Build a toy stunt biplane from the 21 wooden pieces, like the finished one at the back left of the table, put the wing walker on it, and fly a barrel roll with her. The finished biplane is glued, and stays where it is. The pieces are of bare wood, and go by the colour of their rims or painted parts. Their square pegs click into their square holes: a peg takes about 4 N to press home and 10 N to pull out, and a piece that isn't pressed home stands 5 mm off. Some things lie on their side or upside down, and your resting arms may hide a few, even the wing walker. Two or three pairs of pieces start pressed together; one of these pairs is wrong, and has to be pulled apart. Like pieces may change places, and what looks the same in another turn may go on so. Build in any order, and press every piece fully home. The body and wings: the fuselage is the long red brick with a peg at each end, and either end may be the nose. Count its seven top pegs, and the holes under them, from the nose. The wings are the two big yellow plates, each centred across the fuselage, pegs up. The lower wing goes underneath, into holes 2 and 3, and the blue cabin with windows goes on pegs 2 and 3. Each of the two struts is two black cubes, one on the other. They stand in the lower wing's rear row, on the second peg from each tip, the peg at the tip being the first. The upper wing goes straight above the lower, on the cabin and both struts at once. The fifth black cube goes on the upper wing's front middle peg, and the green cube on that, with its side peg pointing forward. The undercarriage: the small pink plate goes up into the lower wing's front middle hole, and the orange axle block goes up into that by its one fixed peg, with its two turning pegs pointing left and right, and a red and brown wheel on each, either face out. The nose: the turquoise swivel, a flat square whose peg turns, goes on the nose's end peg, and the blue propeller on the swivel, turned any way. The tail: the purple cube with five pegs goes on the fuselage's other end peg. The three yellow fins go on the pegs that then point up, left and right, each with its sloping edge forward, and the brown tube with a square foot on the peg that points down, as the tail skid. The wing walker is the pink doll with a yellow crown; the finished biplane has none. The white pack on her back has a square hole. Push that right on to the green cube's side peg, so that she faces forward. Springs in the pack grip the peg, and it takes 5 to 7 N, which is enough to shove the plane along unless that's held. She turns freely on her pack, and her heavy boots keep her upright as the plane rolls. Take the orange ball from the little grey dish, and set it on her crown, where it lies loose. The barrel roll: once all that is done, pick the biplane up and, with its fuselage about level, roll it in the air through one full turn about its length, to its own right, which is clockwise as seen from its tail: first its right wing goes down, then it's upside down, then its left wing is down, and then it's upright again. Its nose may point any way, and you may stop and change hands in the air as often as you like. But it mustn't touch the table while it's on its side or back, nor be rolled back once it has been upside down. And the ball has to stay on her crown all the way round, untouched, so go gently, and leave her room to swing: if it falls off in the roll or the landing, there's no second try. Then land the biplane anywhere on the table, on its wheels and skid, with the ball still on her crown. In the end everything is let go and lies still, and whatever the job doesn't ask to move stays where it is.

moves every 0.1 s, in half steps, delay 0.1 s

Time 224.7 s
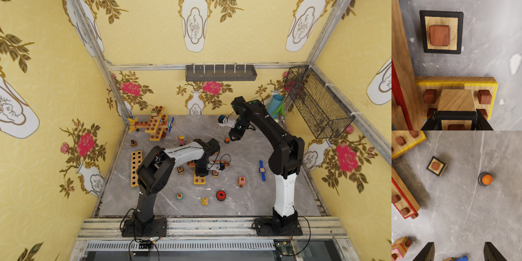C550 R550678391487598513551495586047 L505710352501600500495500400031

L497506500
L497506500
L499506498
L497506500
L499506498
L499504498
L499504498
L497504500
L499504498
L496504501
L493504501
L493504501
L494504499
L496504498
L496504498
L496504498
L494504499
L494504499
L496504498
L496504498
L496504498
L494504499
L496504498
L496504498
L496498498
L496490498
L496490498
L497490500
L496492501
L496494501
L497494500
L497496500
L497496500
L497498500
hold
L497500500
L496502501
L496504501
L497504500
L497506500
L497506500
L497506500
L497506500
L497506500
L497506500
L497506500
L497506500
L497506500
L497506500
L497506500
L497506500
L497506500
L496506498
L496506498
L496504498
L496504498
L496504498
L496504498
L496504498
L496504498
L496504498
L496504498
L496504498
L496504498
L496504498
L496504498
L496504498
L496504498
L496498498
L496490498
L496490498
L496490498
L496492498
L496494498
L496494498
L497496500
L497496500
hold
L498498501
L498500501
L497500500
L498502501
L497502500
L500502500
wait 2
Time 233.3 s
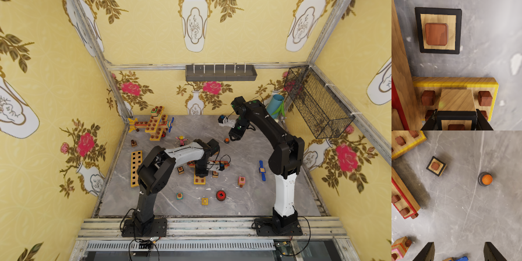C550 R550678391487598513551495586047 L505711352501600500495500400031

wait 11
L492518493497500502490
L484540487493500508490
L481548482490500510490
L474552477488500514490
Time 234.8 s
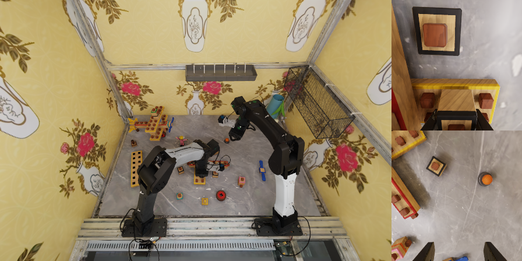C550 R550678391487598513551495586047 L505712352502600500495500400031

L477544480488500514490
L478540482490500513490
L490522490495500507490
L502504499498500501490
L504498502500500500490
L507494505500500497490
L505496503
L504498502
L504498502
L504498502
L504498502
L504498502
L504498502
L504498502
L504498502
L504498502
L504498502
L504498502
L504498502
L504498502
L504498502
L501498502500500500517
L500498500500500500517
